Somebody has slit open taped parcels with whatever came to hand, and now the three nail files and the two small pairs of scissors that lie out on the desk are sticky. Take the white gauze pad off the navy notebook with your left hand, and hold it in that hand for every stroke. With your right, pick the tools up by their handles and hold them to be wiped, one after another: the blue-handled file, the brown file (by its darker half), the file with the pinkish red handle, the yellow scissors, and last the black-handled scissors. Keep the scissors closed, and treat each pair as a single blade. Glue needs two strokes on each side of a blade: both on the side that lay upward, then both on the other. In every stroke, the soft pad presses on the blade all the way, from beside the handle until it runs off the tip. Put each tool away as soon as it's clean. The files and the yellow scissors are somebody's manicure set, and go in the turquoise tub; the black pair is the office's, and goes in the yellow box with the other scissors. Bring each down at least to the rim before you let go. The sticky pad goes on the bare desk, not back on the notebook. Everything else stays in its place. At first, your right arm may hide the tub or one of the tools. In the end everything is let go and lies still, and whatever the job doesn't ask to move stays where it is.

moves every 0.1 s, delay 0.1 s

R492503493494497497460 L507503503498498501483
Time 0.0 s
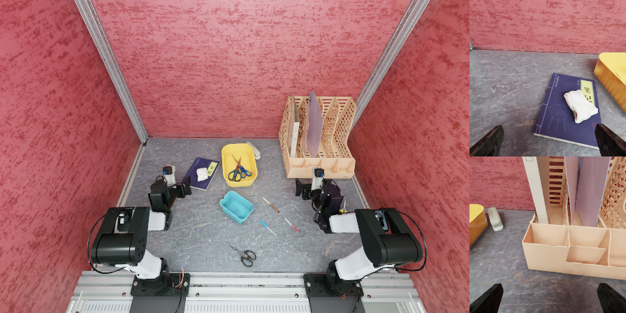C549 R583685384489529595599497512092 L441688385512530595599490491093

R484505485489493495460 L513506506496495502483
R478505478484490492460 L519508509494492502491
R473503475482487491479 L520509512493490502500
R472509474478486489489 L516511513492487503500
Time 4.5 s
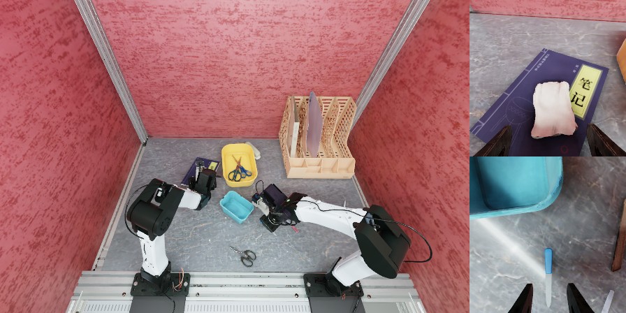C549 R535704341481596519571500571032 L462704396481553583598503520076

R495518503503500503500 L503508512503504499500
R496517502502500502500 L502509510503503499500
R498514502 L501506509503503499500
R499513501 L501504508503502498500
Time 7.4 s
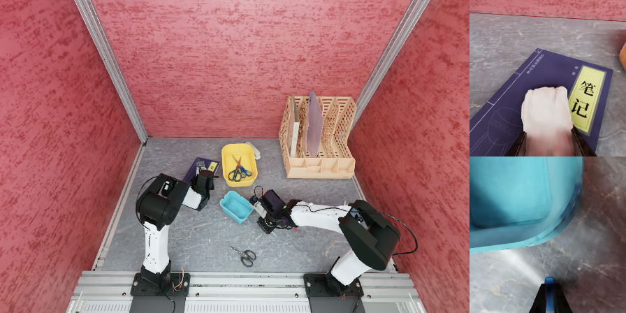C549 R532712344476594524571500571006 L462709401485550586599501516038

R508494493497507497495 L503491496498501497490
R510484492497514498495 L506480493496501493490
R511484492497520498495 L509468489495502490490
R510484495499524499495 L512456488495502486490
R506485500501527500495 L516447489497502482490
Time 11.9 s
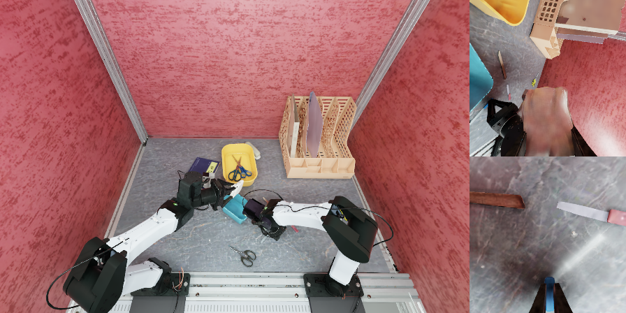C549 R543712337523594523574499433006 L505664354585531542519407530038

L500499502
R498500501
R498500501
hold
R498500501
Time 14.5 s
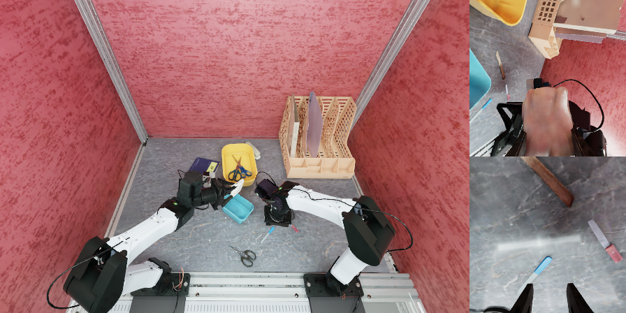C549 R544702338505600503600495500032 L505663354585531542519406529038

R498496496496416500500
R498496496496416500500
R498496496496416500500
R498496496496416500500
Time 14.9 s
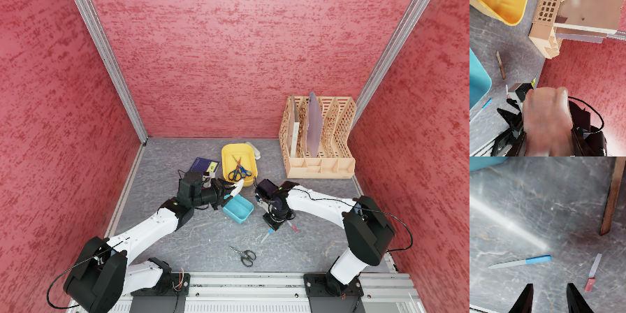C549 R543702338505600502571495570032 L505663354585531542519406529038

R498496496496416500500
R498496496496416500500
R498496496496416500500
R498496497497416500500
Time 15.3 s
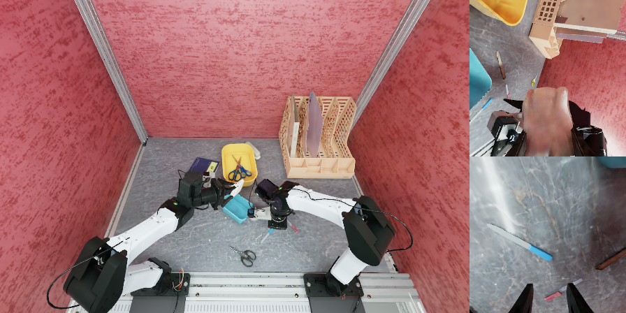C549 R543702338505600502491498600032 L505663354585531542519406529038

R498496497497416500500
R499496496493438508500
R500497496488460515500
R499497495482478520500
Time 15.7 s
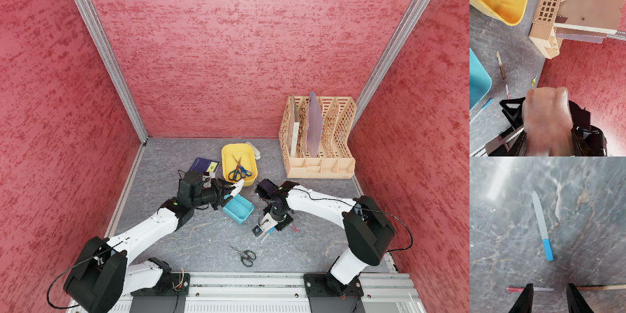C549 R543702337504600500437502577032 L505663354585531542519406529038

R498497492479487523500
R493497489483490518500
R491498486488493513500
R491496486492494509500
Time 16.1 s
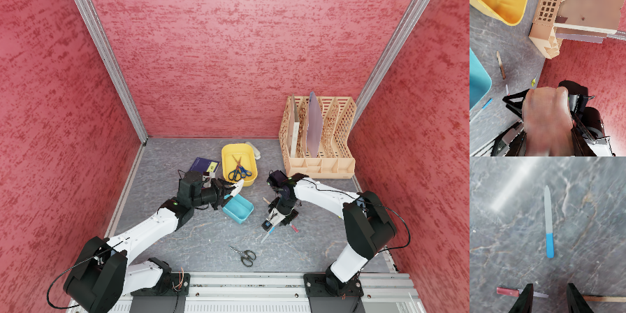C549 R545702339489598486428502570032 L505663354585531542519406529038

R492496488494496507500
R494497489495497505500
R495497490495498504500
R497497492496499503500
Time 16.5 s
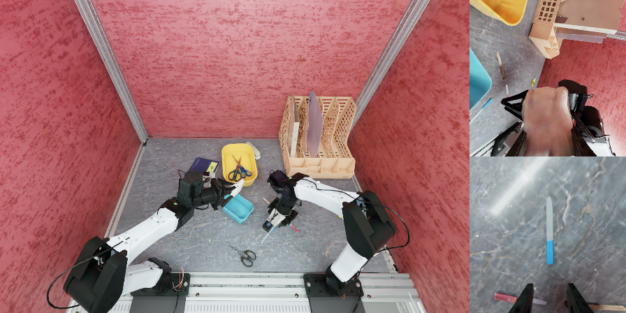C549 R544702338486598483427501568032 L505663354585531542519406529038

R498498494497499502500
R499499497
hold
hold
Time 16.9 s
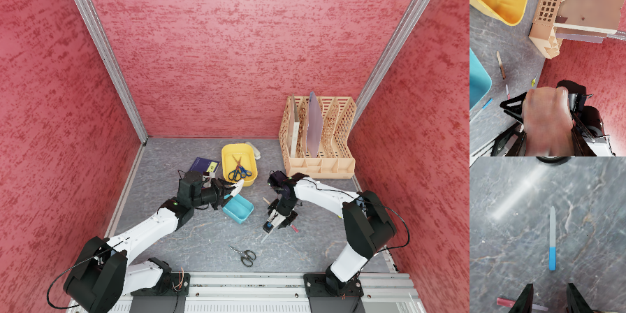C549 R543701336484597480426502567032 L505663354585531542519406529037

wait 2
R499509499
R498516498
R497518497
R498521497
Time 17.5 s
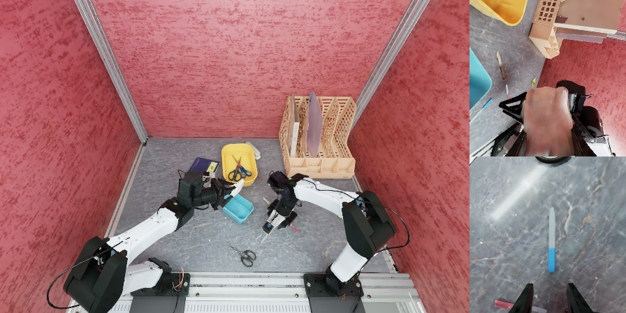C549 R543702336483597480425501567032 L505663354585531542519406529037

R498520498
R498519499
R498518499
R499513500
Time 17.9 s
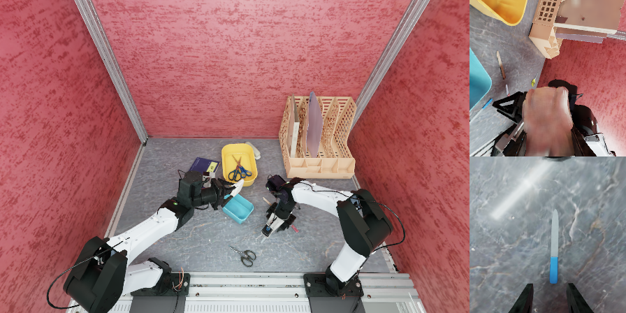C549 R542707335484597480425501566032 L505663354585531542519406529037

R499513500
R500513500
R501515498
R501515498
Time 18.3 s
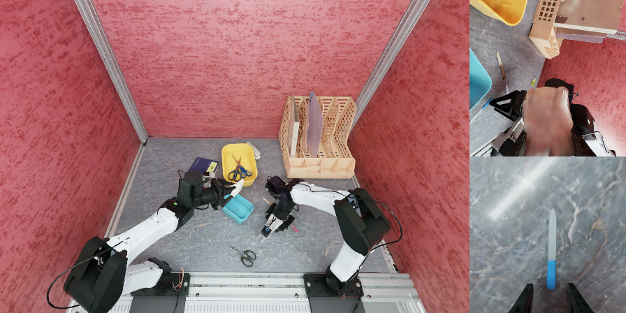C549 R542709335483597480425501566032 L505663354585531542519406529037

R501512498
R500509499
R500507498
R501507498
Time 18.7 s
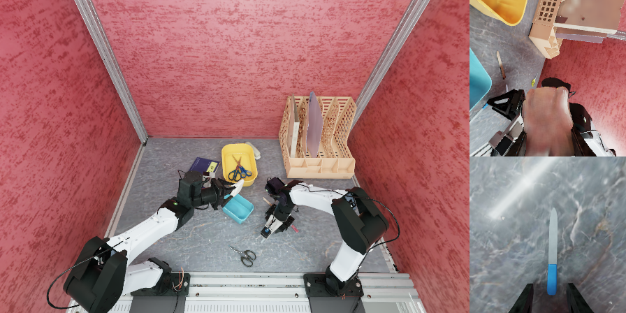C549 R542711335483597480425500566032 L505663354585531542519406529037

R501507497
R501507497
R501506498
R501503499
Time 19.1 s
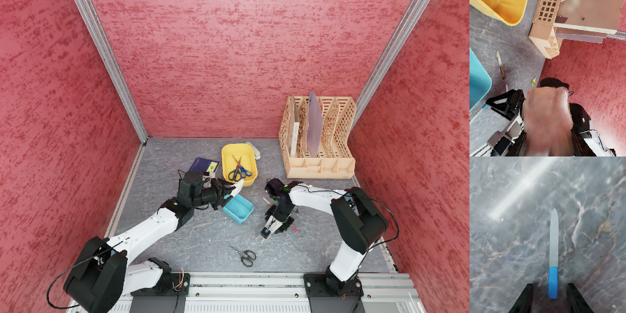C549 R542712335484597480425501567032 L505663354585531542519406529037

hold
hold
hold
R501500500500501500468
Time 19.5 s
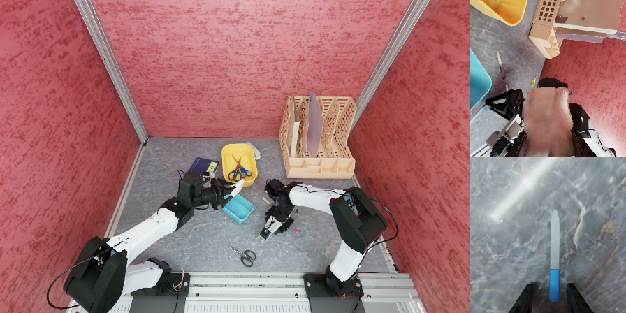C549 R542712335484597480426501567032 L505663354585531542519406529037

R501501500500501500468
R502500499500501499488
R502500499500500499494
R502500499500500499494
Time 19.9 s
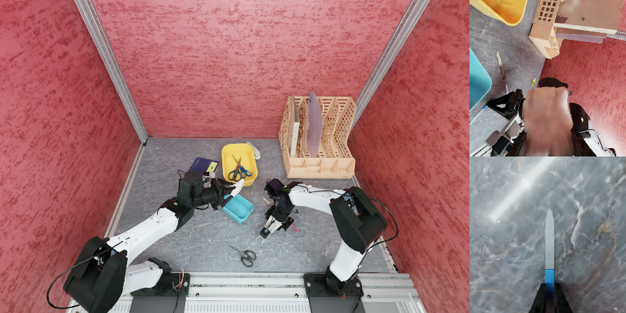C549 R542712335483597480426501568006 L505663354585531542519406529037

R502500499500500499494
R502488500499506499494
R501475499497512499494
R501464501495519499494
R497453505495523501494
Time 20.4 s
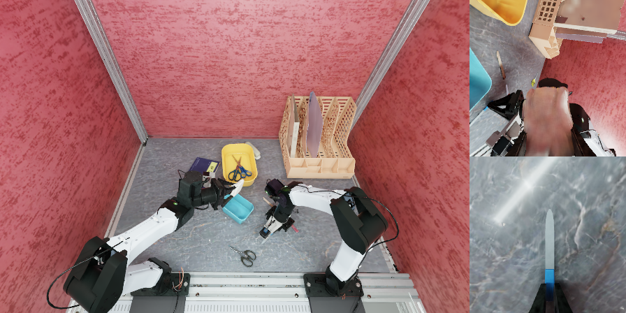C549 R543711333484596478430505571006 L505663354585531542519406529037

R495453510496527502494
R495458509494528502494
R496467508493529502494
R495471510492529502494
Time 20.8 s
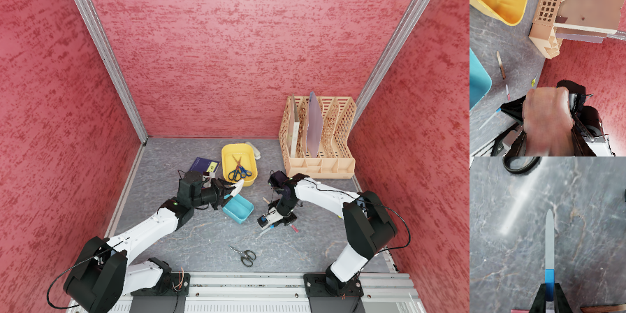C549 R542701336480596479450508586006 L505663354585531542519406529037

R494473513493529502494
R492473515494529503494
R491475515494529503494
R492477515493529503494
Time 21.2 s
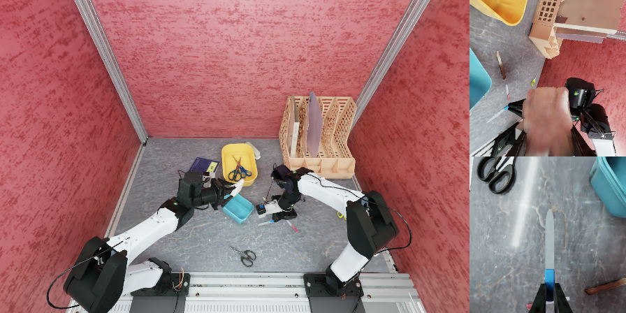C549 R542695340476595479475515596006 L505663354585531542519406529037

R492476516493529503494
R492476517494529503494
R491478517494529503494
R491479517493529503494
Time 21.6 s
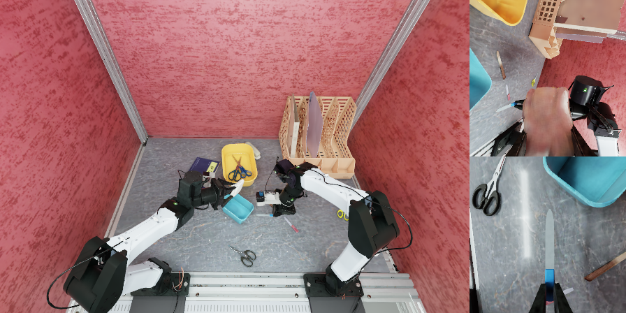C549 R542691343471594481502520598006 L505663354585531542519406529037

R492478517493529503494 L509497495500502500490
R492478519494529503494 L518493490500505500490
R492479519494529503494 L527490487500507500490
R492479519494529503494 L530490488499507501490
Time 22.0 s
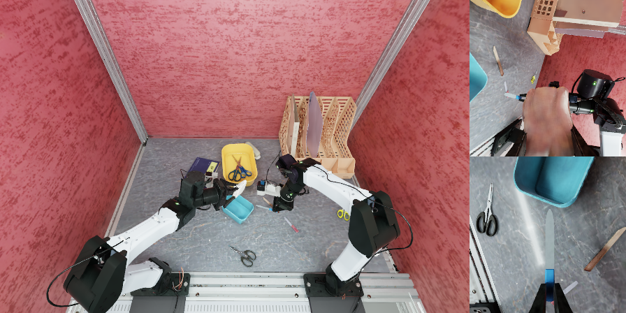C549 R541687347466593484529526592006 L509662352587530539520406528037

R490474520494528503494 L529495493499506501490
R489471519495525503494 L526500498498504501490
R489471518496521503494 L522503501498502501490
R492479513497514503494 L513503502
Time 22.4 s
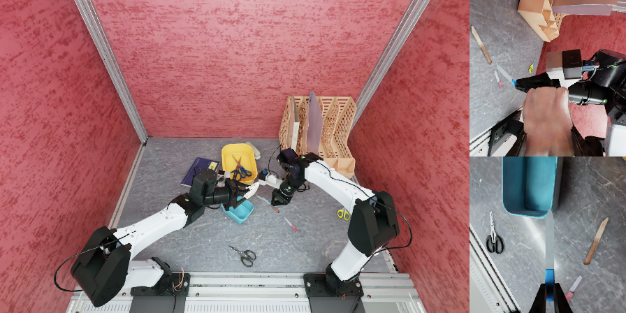C549 R539681351463592489552530580006 L518659349590531530523406526037

R493482510498509503494 L509500504
R494483509499506503494 L507499506
R493482510500505503494 L509499508
R492481511501504504494 L509498508501499499490
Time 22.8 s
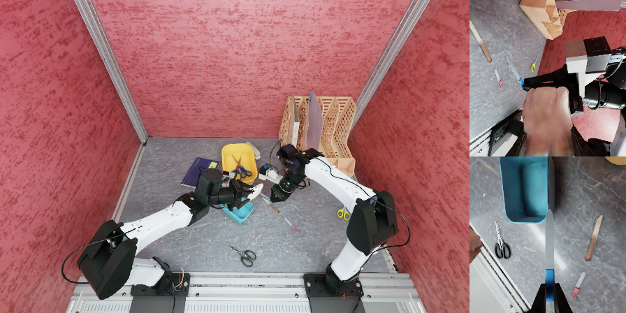C549 R539677353463592489560533573006 L522661349590533528525407527037

R492482510501504504494 L508497508
R492483510501504504494 L508496507
R493483510501503503494 L508497506
R493484509502502503494 L507498505
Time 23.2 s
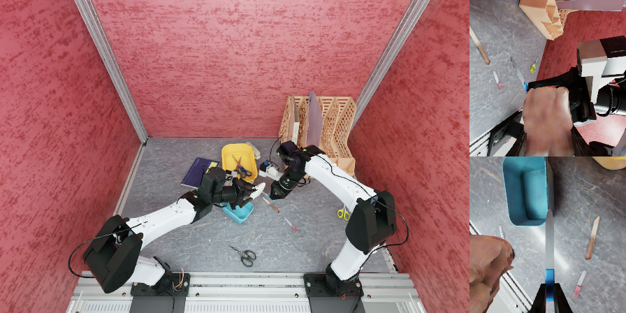C549 R538675354462592489562534571006 L524662350590533528525407527037

R493487508502501503494 L505497505
R494490507502501503494 L503496504
R495491507502501503494 L502495504
R495491508503500504494 L502496504
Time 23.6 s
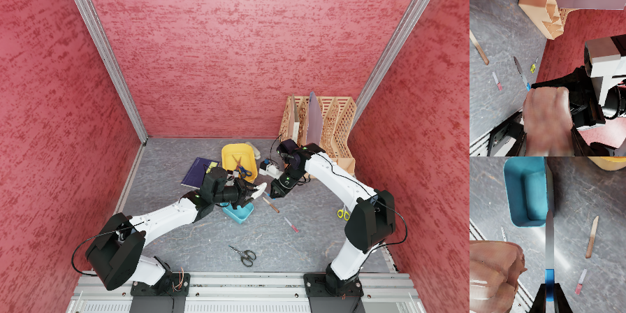C549 R538674354462592489564534569006 L525662351590533528525407527037

R494490509503500504494 L501496504
R494492507503500503494 L501496503
R496494505502500502494 L501497502
R498498502
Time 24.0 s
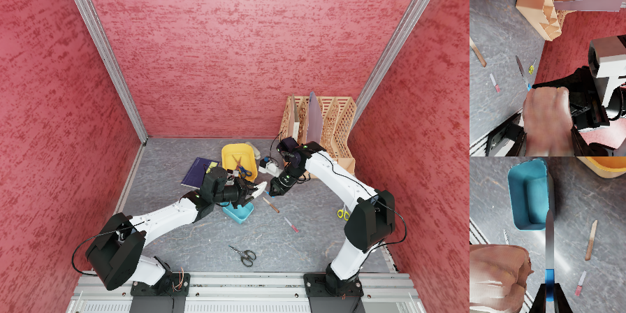C549 R537672356460591491563534570006 L525661352590531529524406526037

hold
hold
hold
L514504504
L528507508
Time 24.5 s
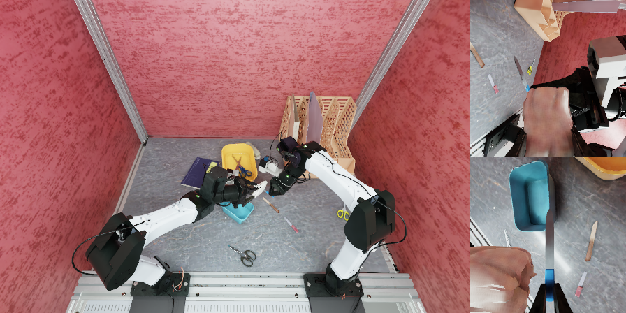C549 R537671356460591491563535570006 L526661352590531530524406526037

L525506507
L513511503
L501513499
L499517496
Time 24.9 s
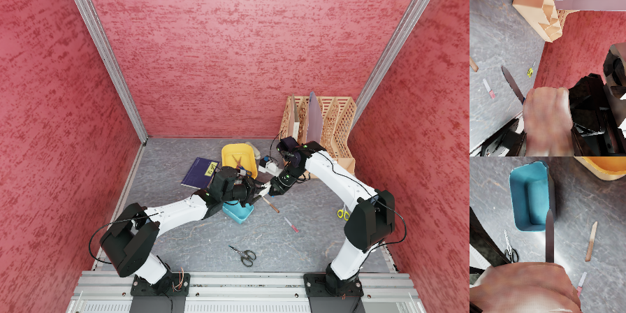C549 R537671356460591491563535570006 L532663354590532530524407526037

L497523493
L491521498
L485516504
L481513509498502502490
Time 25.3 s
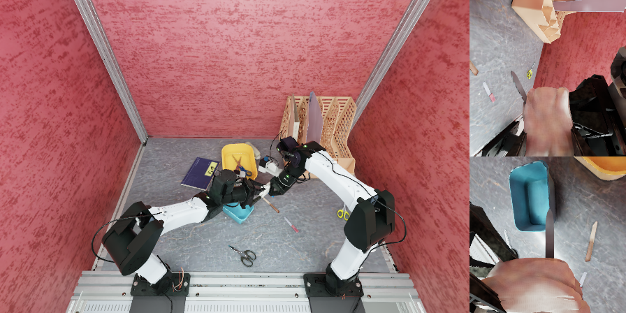C549 R536671356460591491563535570006 L532666354590529531522406525037

L477514511497502502490
L477515510498503503490
L479515508498504503490
L480515507497504503490
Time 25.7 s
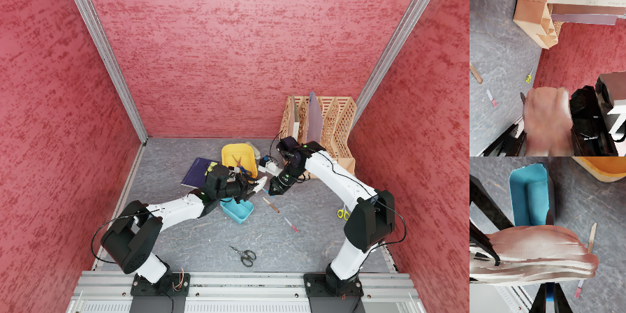C549 R536671356460591491563534570006 L526665361590528533520405525037

L480514507497504503490
L480513508497504503490
L479513509497504503490
L488499508497504503490
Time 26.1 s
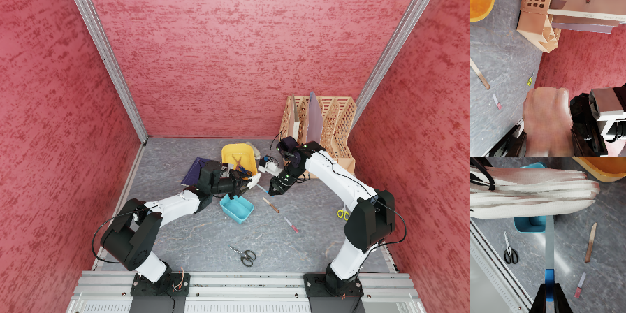C549 R536671356460591491563534570006 L520666365590528532521405525037

L497483507498504502490
L513482491499504502490
L522492477499504502490
L524506468497503503490
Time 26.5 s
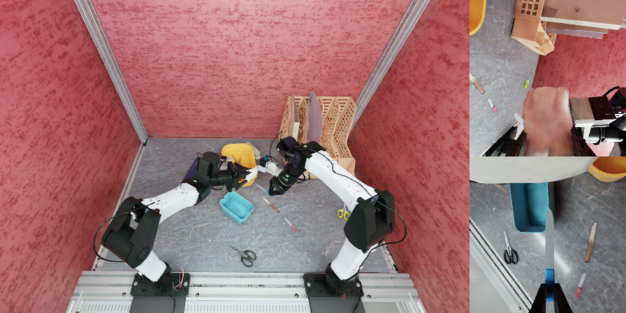C549 R536671356460591491563534570006 L521661369591528532521405524037

L526507464496501503490
L523505468497498502490
L519503472498497502490
L508508480499497501490
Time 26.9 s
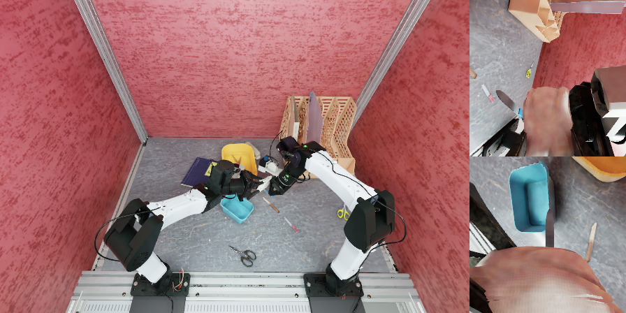C549 R537672356460591491563534570006 L533663356591531527525407526037

L496514489500496500490
R498500502 L492518490
R498499502 L492518489
R498499502 L488512496
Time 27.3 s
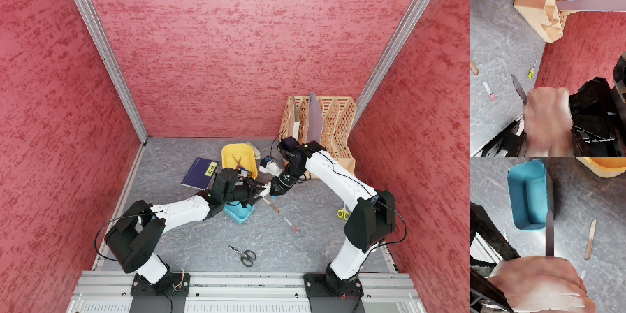C549 R537672356461591491563534569006 L533666355590531530523406526037

R498500502 L482511502
R498499502 L477511507497501502490
L474512509497502503490
L474512508497502503490
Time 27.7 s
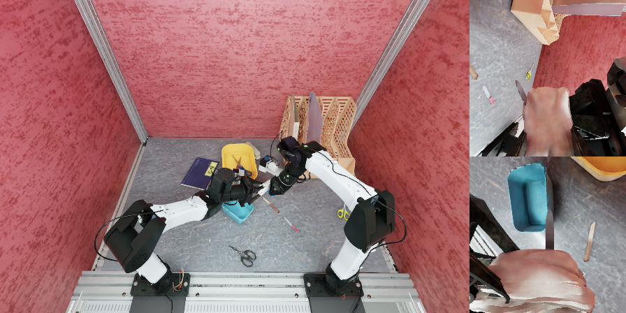C549 R537671356460591492563534570006 L530666357591528532521405525037

L476513505497504504490
L478512504497504503490
L478512505497504503490
L478512507497504504490
